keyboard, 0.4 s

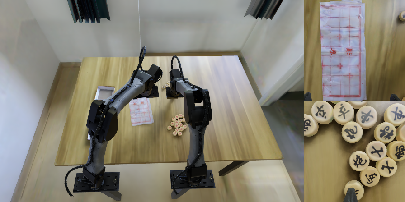R 151 908 657, 0 93 36, 100 -1 1, 0. L -25 776 566, -6 92 38, 99 0 13, 92. Camera 932, 1 83 56, 100 -2 0

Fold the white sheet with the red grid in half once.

R> a6 r1 s3
